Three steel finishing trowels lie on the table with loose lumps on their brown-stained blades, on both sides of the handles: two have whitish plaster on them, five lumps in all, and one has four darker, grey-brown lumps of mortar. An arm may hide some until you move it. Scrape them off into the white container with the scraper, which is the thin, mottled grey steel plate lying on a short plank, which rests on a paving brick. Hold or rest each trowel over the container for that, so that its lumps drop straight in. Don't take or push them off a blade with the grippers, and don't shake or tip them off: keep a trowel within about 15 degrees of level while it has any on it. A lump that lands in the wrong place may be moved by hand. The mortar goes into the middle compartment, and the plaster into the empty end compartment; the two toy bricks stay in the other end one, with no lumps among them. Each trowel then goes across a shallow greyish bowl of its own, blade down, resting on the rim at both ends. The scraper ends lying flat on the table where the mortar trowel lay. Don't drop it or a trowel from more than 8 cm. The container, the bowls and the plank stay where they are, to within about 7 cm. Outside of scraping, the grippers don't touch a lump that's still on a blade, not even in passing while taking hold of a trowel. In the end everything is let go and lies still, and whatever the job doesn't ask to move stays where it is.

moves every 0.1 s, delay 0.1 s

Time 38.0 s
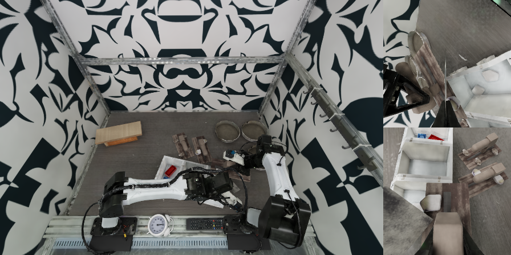C551 R544681336435573521523492597027 L539679314554574541442568455002

R511499481493499505490 L482490503
R507499480493498506490 L479489497
R504499480492498506490 L478487490500497499499
R501499481492498506490 L476486484499497498499
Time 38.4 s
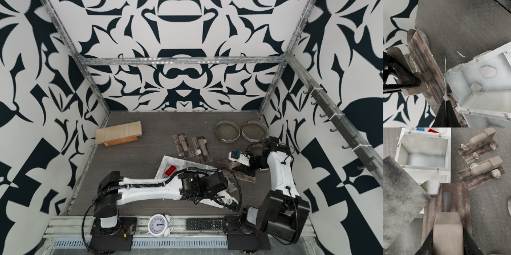C551 R550681335436573522523491597027 L534680314554573541442568455002

R500500483493499506490 L476486481499497498499
R499501483492500506490 L473485477499499499499
R497501484491501506490 L473483476499499500499
R495501484490501507490 L479478484
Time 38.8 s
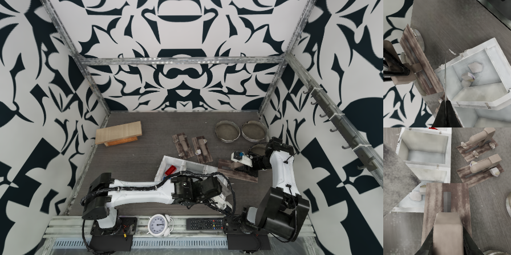C551 R552681334436573522522490597027 L528680309553575540441567454002

R494501484490501506490 L484474491499498500499
R494501484490501506490 L487480496500497501499
R493500484491500506490 L487484498500497502499
R493500484491500506490 L491483498
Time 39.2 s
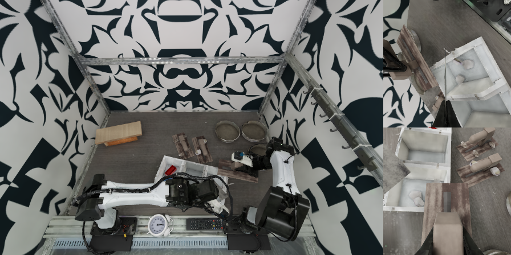C551 R553681334436573522522490597027 L524678306551577539439564453002

R493500485491500506490 L493482498
R494500487493501505490 L496480499501498498499
R494500490494501504490 L497480499501499497499
R495500493496500504490 L498479499501499497499
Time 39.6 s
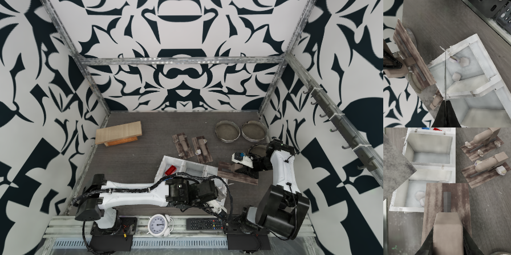C551 R552681332434573518522496597027 L522679306548578539438562452002

R496500495498500503490 L498480499501499496499
R497500497 L498481499501499496499
R498501499 L498486499501499497499
R499502499 L500492499
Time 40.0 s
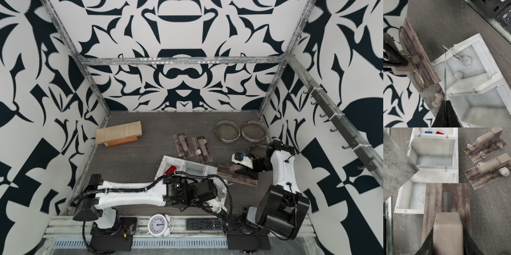C551 R551681331432572517522499597027 L522675306550577540440564452002

hold
L500504500
L500504500
L500504500
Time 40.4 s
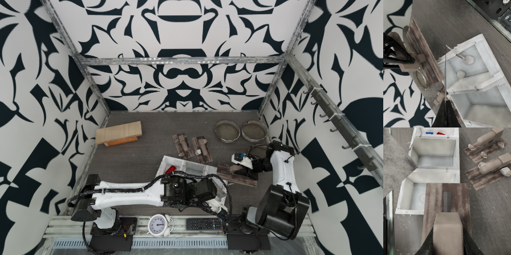C551 R551681330432571516523500597028 L522673306551576540441565452002

L500504500
L500504500
L500504500
L500504500
L500504500
L500503500
R505496511501504500490 L494507503496497501499
R508492521502508501490 L487511505493494501499
R520485541501516502490 L475506513487486498499
R531478560502522501490 L464498518481479494499
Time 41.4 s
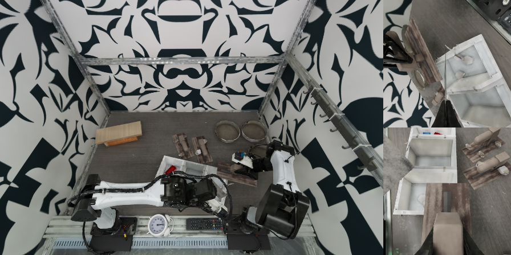C551 R552681332432571518526500597028 L521674306549577540442563449002

R545477580502530500490 L454486526476471489499
R553480589501535498490 L449479528473466484499
R554485596501538499490 L447485526470463483499
R555487601501540499490 L446495524468462484499
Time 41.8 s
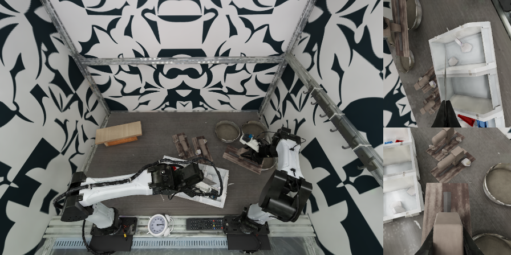C551 R564676354439571535551501586028 L508670316546580538468555423002

R558492604502541498490 L448503522467462484499
R562493607503543497490 L449505521467463484499
R563497608504543496490 L451505520467463483499
R564498609506544495490 L452504520467464482499
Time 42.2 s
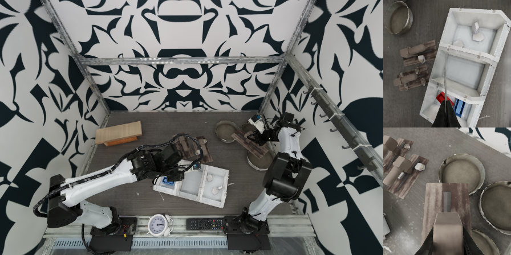C551 R579678381453572551579508561028 L491669328544583535513532406002

R563505605507543494490 L454503520468465480499
R562510600509541493490 L456502518469466479499
R555509582510534492490 L465500515474471481499
R550505567512527490490 L473499511479476484499
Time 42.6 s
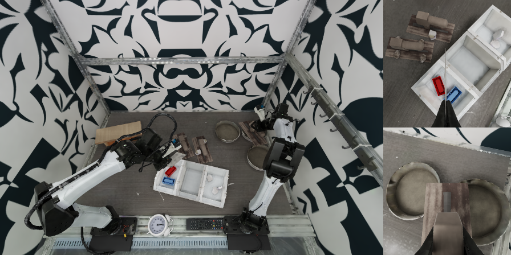C551 R593689407474576559595511528028 L474670339545584531555501416002

R537496544512518490490 L487499503485486488499
R526488532512512490490 L495500496490493492499
R519478526513508490490 L500500492493499495499
R516475525513506490490 L501500492495501496499
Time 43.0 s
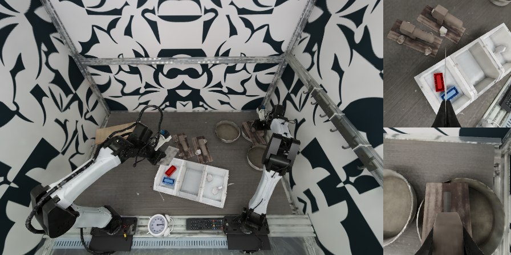C551 R600699414484578560599510513028 L469670343548583529568486429002

R515476523512505491490 L500501493497501497499
R513477521511504491490 L499500494497501498499
R513477521511504491490 L499500495498501498499
R513477521511504491490 L499499496
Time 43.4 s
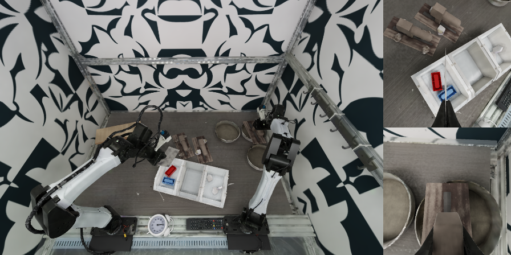C551 R601698415485578561599509512027 L469670342549583527569483429002

R512478520511503492490 L499499497
R510479519510502493490 L500500498
R507480516509501495490
R505482513507501496490
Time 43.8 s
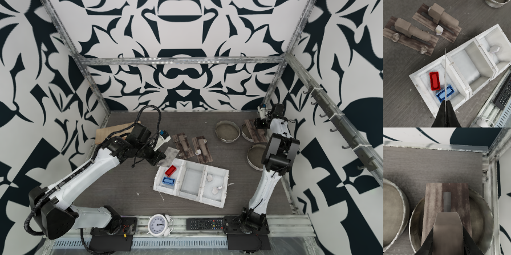C551 R603697417490576564599504510027 L469669341551582526568481429002

R504485510506500497490
R502489506504500498490
R501494502
R500497500
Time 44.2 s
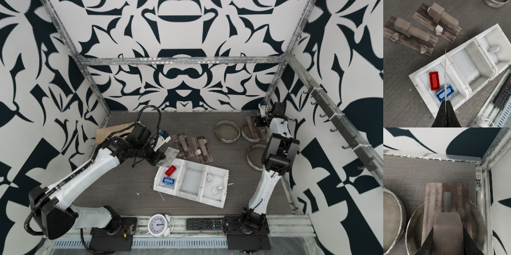C551 R604694420493573568600501509027 L469669341551582526568481429002

R500497499
R500497499
R500497499
R500497499
R500498499
R500498499
R500498499
R500498499
R500498499
R500498499
R499500499
R499502500
R500510500
R500518501
R500524501
R500530500
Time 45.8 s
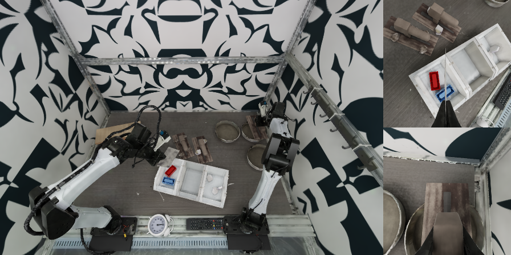C551 R604693421494572569600500509028 L469669341551582526568481429002

R499530498498499502532
R499528499498499502532
R499527498497499502527
R498532493494500503500
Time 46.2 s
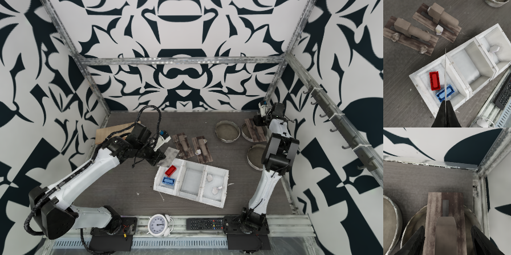C551 R605693423494568573600498510057 L469669341550582526568481429002

R500523485493500502500
R502511480494499500500
R499499472494498502500
R496489466494498503500
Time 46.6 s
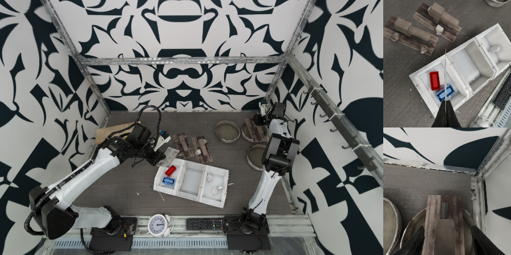C551 R605690423495566575599496511058 L469670341550582526568481429002

R484484461490499504500
R472487458486500505500
R446502453481499505500
R425516450477499505500
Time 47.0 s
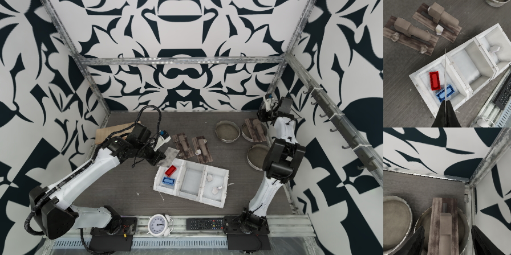C551 R602671416495562578599493511058 L469670341550582526568481429002

R407531446473498505500
R404539445472499504500
R410545443471501502500
R415549442471503500500
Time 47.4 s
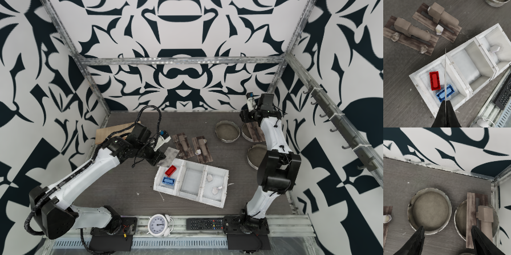C551 R570664404488569571598496521058 L469670341550582526568481429002

R418552443471503498500
R420555444471504497500
R425570447470505495500
R430583450470505492500
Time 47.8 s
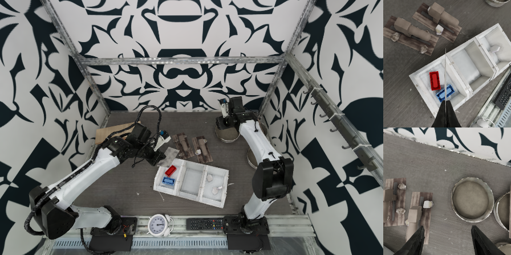C551 R536667391481578560596501529058 L469670341550582526568481429002

R450591466474506492500
R467598481477507491500
R491590492481508491500
R504576499486508491500
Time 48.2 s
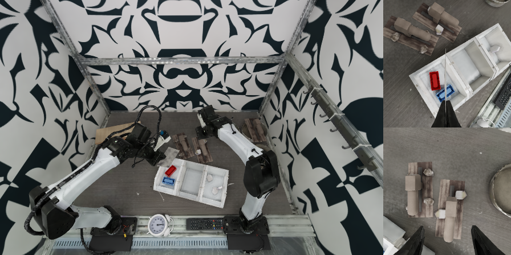C551 R514681383480586547595505531058 L469670341550582526568481429002

R510557497489506492500
R511547493490505492500
R512544489490504492500
R512545487489503492500
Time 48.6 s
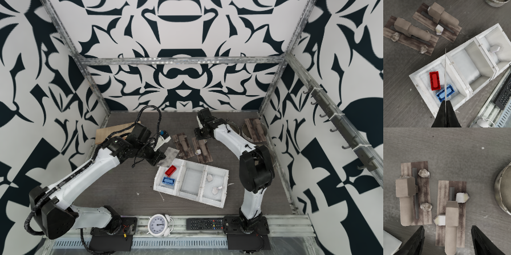C551 R513687386482586548596505527058 L469670341550582526568481429002

R512545486488502491500
R512544486488502491500
R511539487489502492500
R509529488491501494500
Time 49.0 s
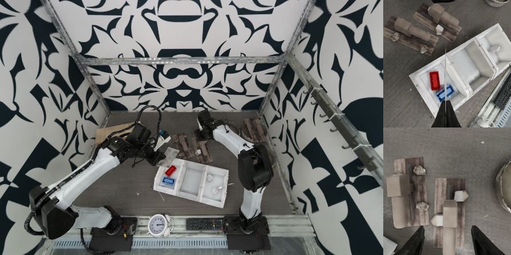C551 R514692386486588545597503525058 L469670341550582526568481429002

R505514491494501497500
R502503496
hold
hold
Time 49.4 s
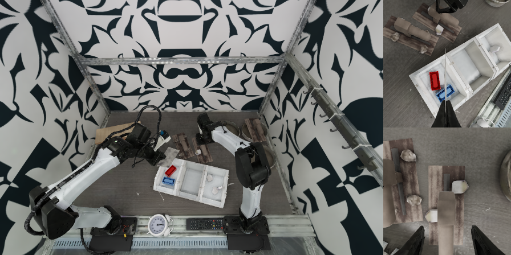C551 R516698383490592539597500524058 L469670341550582526568481429002

hold
R499498501
R499498501
R499498502
R499498502
R499498502
R499498502
R499498502
R497505505
R496513507
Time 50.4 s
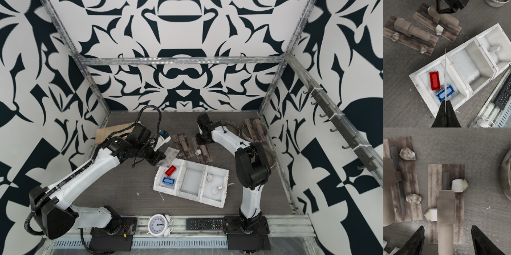C551 R516698383490592538597500524058 L469670341550582526568481429002

R494523511
R493528515
R493527516
R493524516504501501500
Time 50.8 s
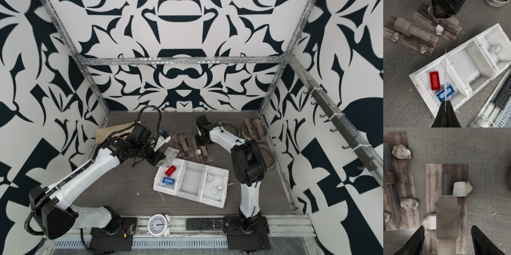C551 R515706385491593536597500524058 L469670341550582526568481429002

R496513513504501502500
R498506510504501502500
R500502505503500501500
R501502503
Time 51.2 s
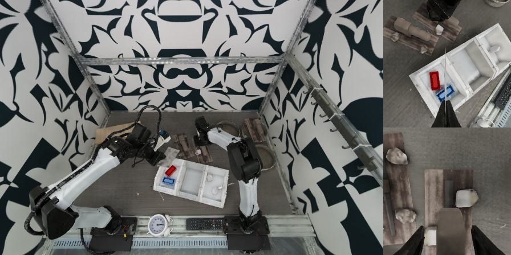C551 R514710388490592538597500524058 L469670341550582526568481429002

R501503502
R502503501
R502503501
R502504500
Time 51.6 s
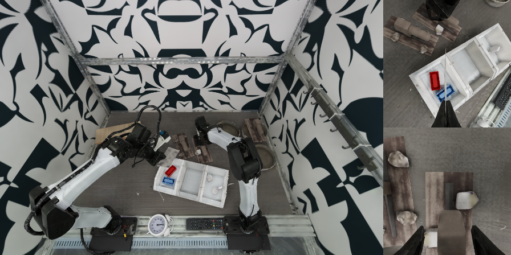C551 R513709389490591539597501524058 L469670341550582526568481429002

R502504499
R501503498
hold
hold
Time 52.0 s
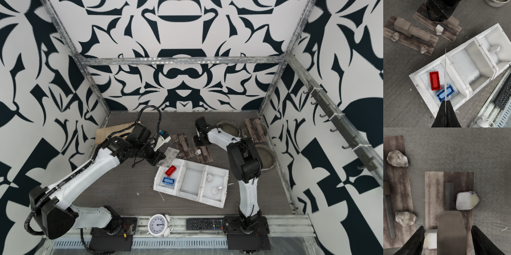C551 R513710388490591539597501524058 L469670341550582526568481429002

hold
R502501499499501499460 L499499499
R503501499499501499460 L499497499
R503501499499501499460 L499497499
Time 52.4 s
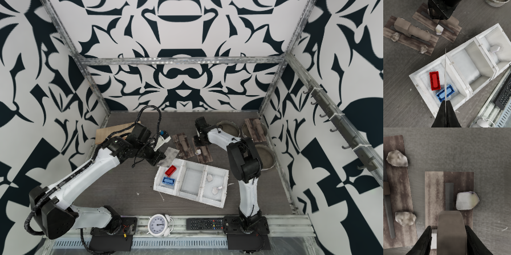C551 R514710388490591539597501524034 L469670341550582526568481429002

R502501498499501499473 L499497499
R501501498499501499473 L499497499
R501501498499501500473 L499497500
R501483500501501501490 L500497500
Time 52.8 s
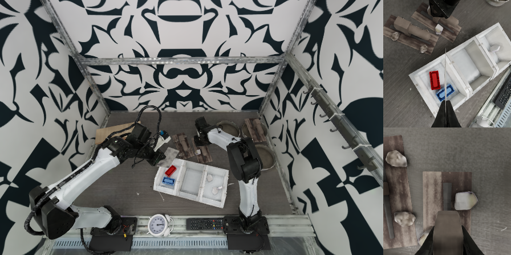C551 R514710388490591540597500524027 L469670341550583526568481429002

R500465502503501502490 L500496500
R500449501503501502490 L500496501
R500434500504500502490 L500496501
R498415499505498503490 L501496501
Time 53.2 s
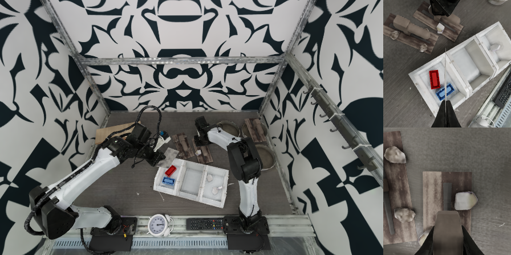C551 R514709387492593536597500523027 L468670341550583525568481429002

R495400498508495505490 L501496501
R500394487508490506490 L500497501
R505397474507485505490 L500498501
R513414451504476503490
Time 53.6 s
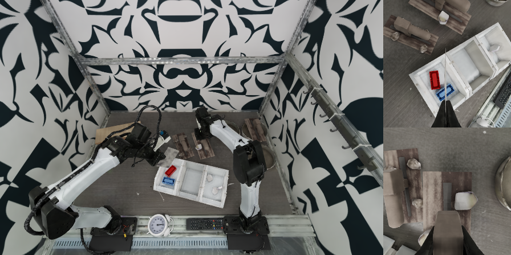C551 R515689386490592537596500527027 L468669341550583526568481429002

R519430436501470502490
R521444424501463502490
R521456417501458502490
R519468415502454503490
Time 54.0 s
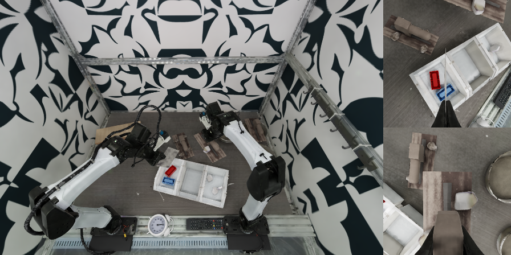C551 R522671368481593533586500551027 L468669341550583526568481429002

R516476415503451504490
R515485415503449504490 L508496498498502499499
R514491414503448505490 L515492497495503499499
R513500414503448506490 L536492494485505497499
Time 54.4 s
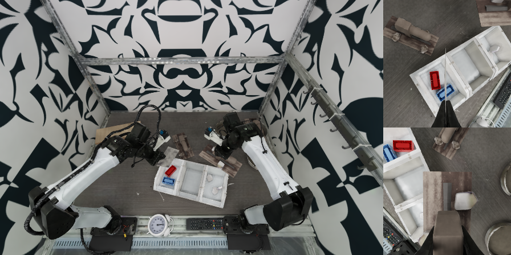C551 R531667343470593521558500581027 L469668342551582526568481429002

R513508414502449506490 L553499490473506496499
R511517421502453505490 L578509483458508494499
R510524429501456505490 L591515476447509494499
R504525451501466505490 L591520471444509493499
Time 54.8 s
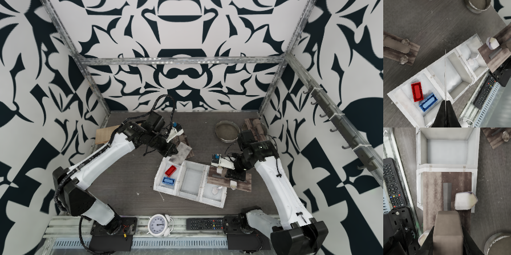C551 R539673319465593506518501598027 L488664344557582506561463430002

R499523469500475506490 L583522466445508494499
R493512485501484507490 L555520467454505496499
R492504494502490507490 L536514472464503498499
R491496498503494507490 L514507476475501500499
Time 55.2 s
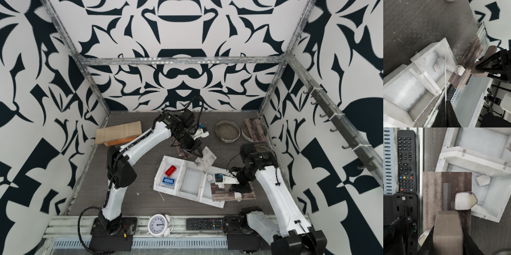C551 R541682310465594496496503600027 L514671341561572467552432448002

R491494497502497507490 L506502481483501500499
R491494495500498507490 L502503483487501501499
R491494493499499507490 L501505486489501502499
R492493493499499506490 L501506487491501502499
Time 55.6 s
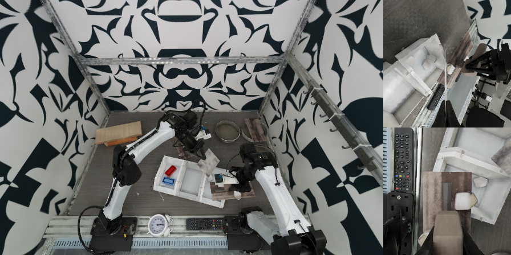C551 R541683311465594498493500600027 L516671339563567460550426455002

R492493493499499506490 L501507488491501503499
R493494493499499505490 L501508490492501503499
R495495495499499504490 L501508492494501503499
R497497496 L500505496497500502499
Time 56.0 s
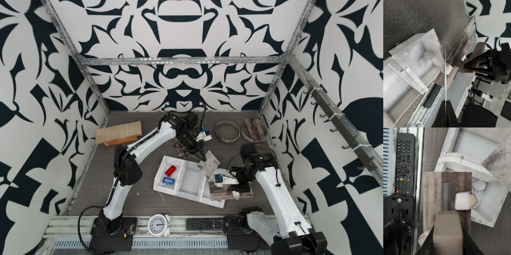C551 R540682310461592498492499600027 L516671337561565455551424460002

R498498497
L500498500
hold
hold
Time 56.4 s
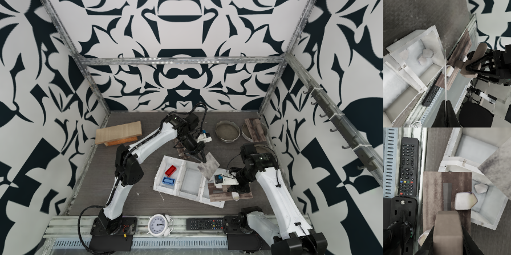C551 R539681309459591497492500600027 L516673336560565454552424462002

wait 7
R500500502501502500490 L506499503503498499499
R499500503502503500490 L513499506505496499499
R497500503 L529499506504492499499
R495500502501501501490 L541499506504489500499
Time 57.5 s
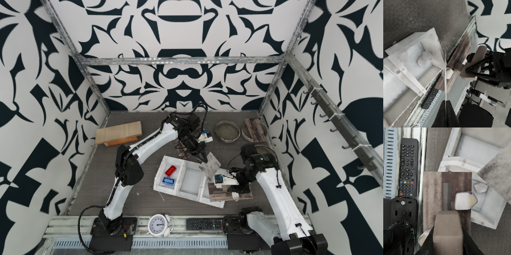C551 R539681309459591498493500600027 L519673336562565455552424462002

R494501502 L545503504503491500499
R495501502 L546508503503493500499
R496501503 L533522499501500501499
R497501503 L520532494499505502499
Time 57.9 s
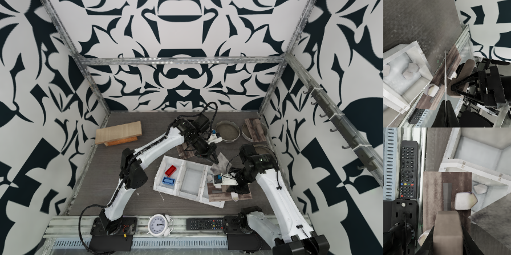C551 R538681309459591498494500600027 L531670333565564459552423462002

R498501504501499501490 L509524496501506500499
R499501504502498501490 L504511498504505497499
R503502501500498501490 L499506502504503496499
R507503498498498500490 L494508504504502496499
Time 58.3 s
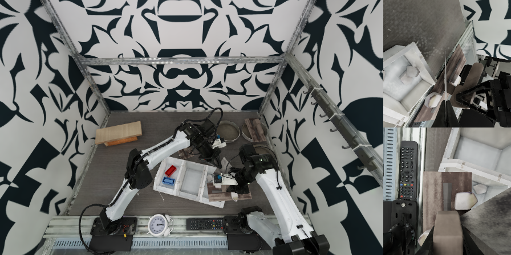C551 R538681309459591498494499600027 L534678331562565456552424461002

R513500500 L491499503504501495499
R516496503501497500490 L488494503505500496499
R517495504502497501490 L487493505505500497499
R516497501502496501490 L486493508505500497499
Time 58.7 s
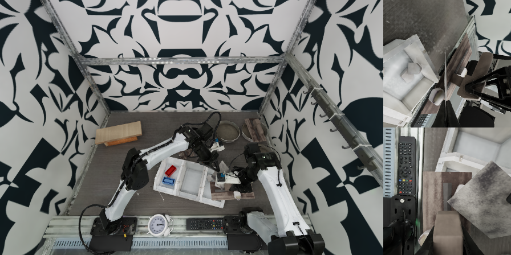C551 R542681311459591499496500600027 L532680328562564454551423461002

R513499497500495501490 L483502516503500500499
R510500496498495501490 L481510522501500502499
R507500495498495501490 L478508527
R506499495498496501490 L477506528
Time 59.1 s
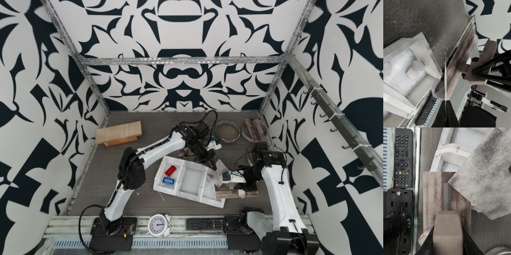C551 R547680312459591500495497600027 L527679331562564455550423460002

R504500494498496501490 L479503526
R503500494498497501490 L480500521
R500500499498499500490 L479484512506504501499
R498500504499501500490 L477469505512506500499
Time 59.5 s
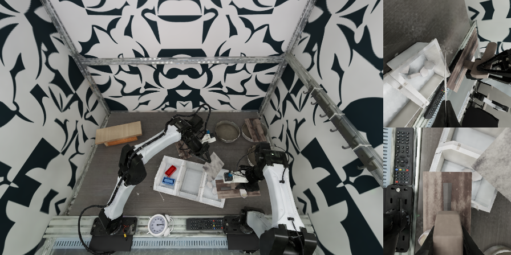C551 R548680312459591500493496600027 L522677339563565457550424459002

R494500510499503500490 L477469495524514498499
R490501515499505501490 L475471488535520497499
R487500520499508501490 L469472483546526495499
R486500523499510501490 L467474478552530494499
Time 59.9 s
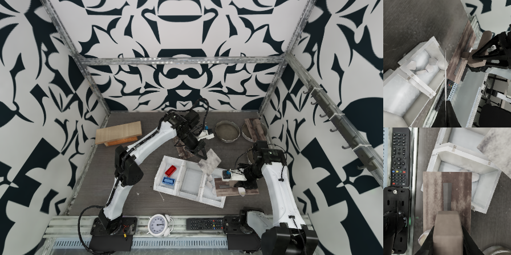C551 R546680315459591501495496600027 L516669338560571463542433439002

R487500526499511500490 L465481481557532492499
R489501527500512499490 L465487488559533489499
R489501527500512499490 L472494494560533491499
R489501528501512499490 L483495498560533493499
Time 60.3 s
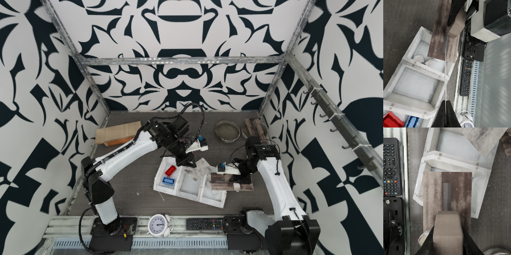C551 R542680321459591503503498600027 L502663325557580480512468406002

R489501528501512499490 L503498499559533499499
R489501529501512499490 L515502499558531505499
R488500528502511500490 L521507500558529509499
R487499529502510500490 L520512501559526511499
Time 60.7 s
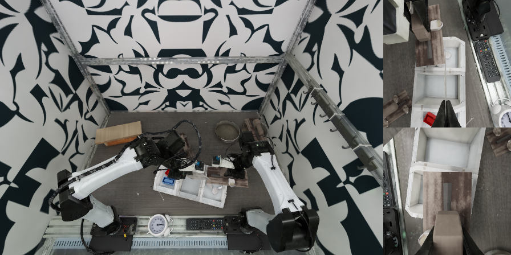C551 R537680327458591505512500599027 L501663316555583501475518405002

R487500526502510500490 L516516506557523512499
R488502524501509500490 L515517509555521511499
R492503518501507500490 L514508513543514506499
R496503513501504499490 L513499514532509502499
